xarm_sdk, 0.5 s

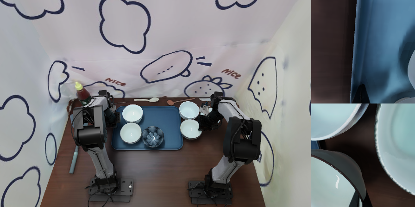R 287 -208 61, -3 27 -96, 0 -96 -27, 5. L 313 254 16, 1 -18 -98, 14 -97 18, 0. Camera -156 43 925, 57 -1 -82, 2 -100 2
right.set_servo_cartesian([286.5, -207.9, 61.1, -164.1, 1.4, 0.5])
right.set_gripper_position(47)
left.set_servo_cartesian([313.1, 254.5, 16.1, 169.9, 0.7, 8.2])
left.set_gripper_position(0)

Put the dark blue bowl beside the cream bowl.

right.set_servo_cartesian([286.7, -208.2, 53.4, -164.5, 0.1, 0.5])
right.set_gripper_position(234)
left.set_servo_cartesian([312.9, 255.8, 7.2, 171.9, 0.6, 8.7])
